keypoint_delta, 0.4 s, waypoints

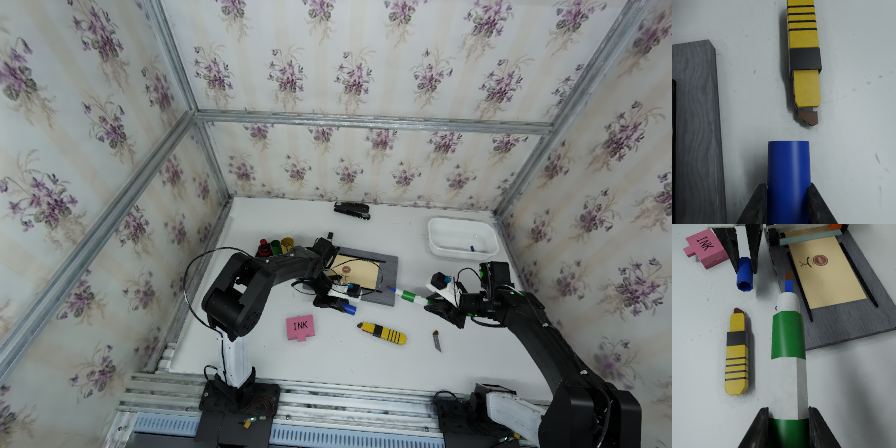R 271 749 351, -68 66 33, 43 0 90, 24. L 34 838 385, 60 76 -24, -36 -1 -93, 26. Camera 889, 1 76 65, 100 -1 0

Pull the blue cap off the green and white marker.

R500500500504500507495501488 L500512501504501507500500496
